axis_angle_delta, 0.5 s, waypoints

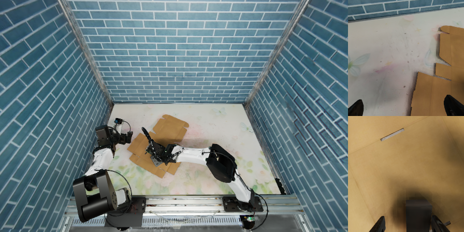R 254 154 33, 36 28 -89, 60 -80 -1, 53. L 368 358 148, 82 -18 -55, -21 -98 1, 92. Camera -121 66 888, 64 -1 -77, -1 -100 1

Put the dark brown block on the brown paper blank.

right position: 0.7 0.0 -1.1; rotation: 0.95 -0.11 -0.28 0.6; gripper: 5.3
left position: 0.0 0.0 0.0; rotation: -0.28 0.93 0.22 0.1
